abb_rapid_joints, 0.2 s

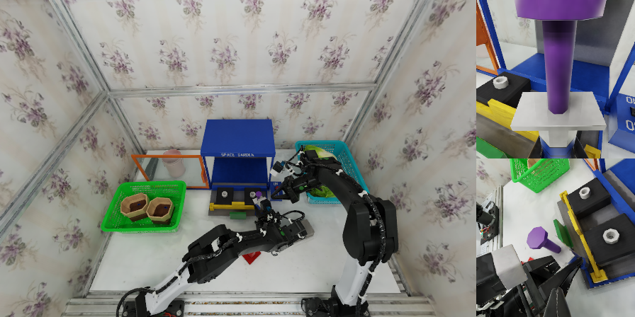R joints 8 111 89 -66 -54 -51, 346 -124 172, -7 81 -58, 84 -27 -47, 0. L joints -66 140 102 -37 -79 -75, 346 -65 89, 91 36 -18, 37 -93 2, 22. Camera -60 -4 860, 66 2 -75, 0 -100 -3
T_ROB_R: MoveAbsJ [7.9,111.0,89.1,-66.4,-54.1,-50.8], vmax, fine, tool0;
T_ROB_R: g_MoveTo 0.0;
T_ROB_L: MoveAbsJ [-66.1,139.9,102.2,-36.6,-78.6,-75.1], vmax, fine, tool0;
T_ROB_L: g_MoveTo 21.7;

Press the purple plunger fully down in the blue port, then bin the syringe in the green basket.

T_ROB_R: MoveAbsJ [10.7,107.9,88.4,-59.8,-53.6,-43.5], vmax, fine, tool0;
T_ROB_L: MoveAbsJ [-66.1,141.9,101.8,-35.3,-78.7,-74.7], vmax, fine, tool0;
T_ROB_L: g_MoveTo 11.5;
